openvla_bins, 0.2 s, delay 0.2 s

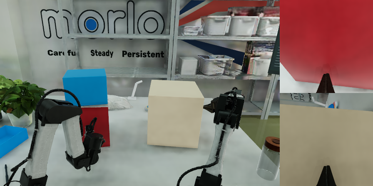R 379 82 1120, -72 2 69, 23 95 21, 0. L -270 253 988, -34 -16 93, 94 -5 33, 0. Camera 638, 1 -94 -34

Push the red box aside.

128 129 128 128 128 128 0 124 122 142 128 127 127 0
